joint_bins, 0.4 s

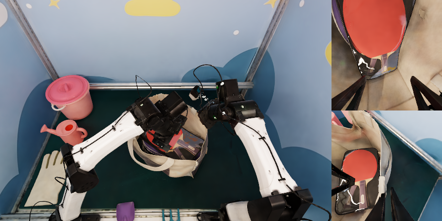R joints 9 79 86 -59 -17 -30, 337 -201 297, 55 37 -75, 67 -73 13, 12. L joints -57 120 135 -78 -1 -109, 264 -99 262, 27 -37 -89, 73 -53 44, 95. Camera -120 -51 879, 63 -2 -77, -2 -100 1

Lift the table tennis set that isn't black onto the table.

127 126 129 124 127 127 18 123 123 101 140 126 126 252
